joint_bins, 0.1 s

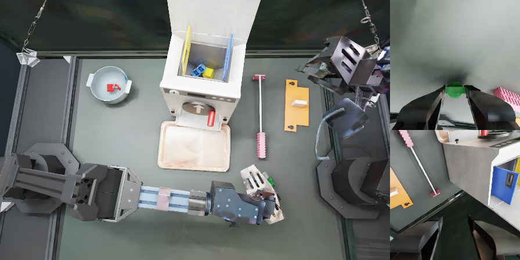R joints -33 -32 24 -11 63 -99, 212 -223 278, 37 41 -83, 26 81 52, 35. L joints -6 59 -51 18 62 142, -17 -204 22, 21 -38 -90, 89 46 1, 27. Camera -5 0 703, 22 2 -98, 1 -100 -1

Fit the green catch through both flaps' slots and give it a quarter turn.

128 128 128 128 128 128 168 128 127 129 128 127 129 0
